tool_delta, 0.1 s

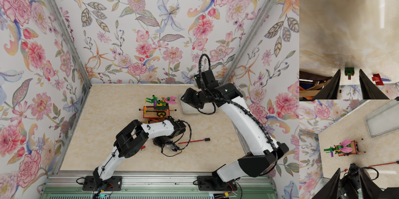R 187 562 461, -33 80 51, 87 47 -17, 40. L 52 858 370, -32 93 17, -50 -1 -87, 42. Camera 876, 0 77 64, 100 -1 0

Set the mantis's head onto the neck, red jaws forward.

R500500500500500500501 L497500506500500501501
